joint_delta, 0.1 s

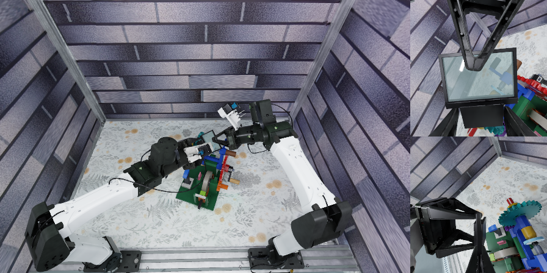R joints 15 87 93 -53 -51 -6, 323 -84 349, 21 86 -47, 74 -45 -50, 4. L joints -47 81 66 -3 -3 42, 319 -26 311, 68 -67 -31, -66 -37 -66, 56. Camera -115 -36 903, 63 -1 -78, -2 -100 0

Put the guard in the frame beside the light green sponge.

R500500500500499500496 L499484490487499499499
